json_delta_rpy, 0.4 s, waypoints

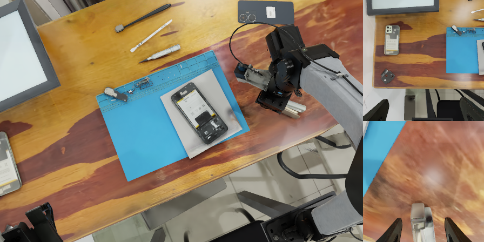R 332 -283 28, -1 -1 -100, 64 -77 0, 56. L 269 275 315, 46 1 -89, 2 -100 0, 92. Camera 244 10 790, 15 -7 -99, -39 -92 0

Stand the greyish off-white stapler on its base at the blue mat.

{"right": {"position": {"x": 0.0, "y": 1.5, "z": 0.1}, "rotation": {"roll": 0.3, "pitch": -0.1, "yaw": 0.0}, "grip": 0.21}, "left": {"position": {"x": 0.0, "y": 0.0, "z": 0.1}}}
